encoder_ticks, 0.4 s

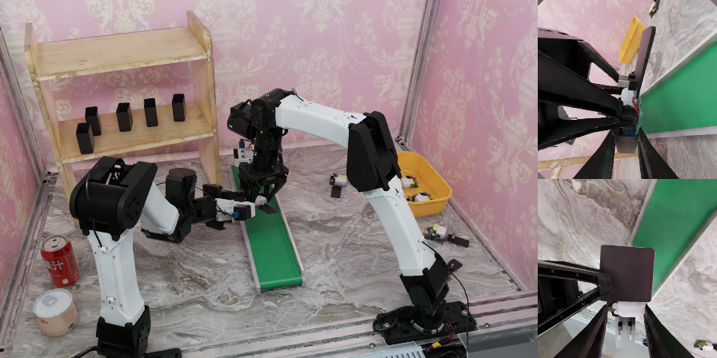R joints 41 125 123 -84 -8 19, 314 -6 142, -5 15 -99, 36 -92 -16, 47. L joints -26 98 35 45 35 79, 337 33 126, 45 -86 -24, -42 3 -90, 28. Camera -587 152 852, 80 -16 -58, -20 -98 0
2514,3468,3442,1091,1952,2264,47,1756,3158,2451,2558,2447,2946,28

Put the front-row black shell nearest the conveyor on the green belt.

2520,3499,3483,1078,1967,2307,41,1756,3158,2451,2558,2445,2946,22
